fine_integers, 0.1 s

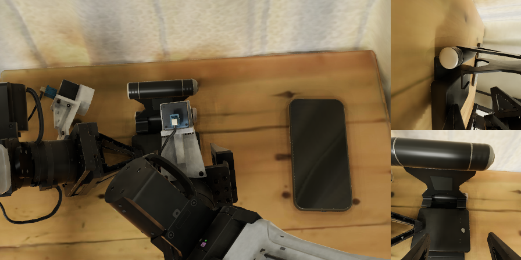R 327 19 73, 78 0 -63, 5 -100 5, 71. L 346 88 30, 17 -89 -43, 6 -42 90, 0. Camera 55 23 807, 39 -2 -92, -6 -100 0
32683,1870,7319,28099,1010,13390,7117,34602,8806,2974,20071,1715,1341,0

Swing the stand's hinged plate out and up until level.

34599,1690,7129,26694,189,16010,5851,34210,9250,1547,20691,2149,1080,0
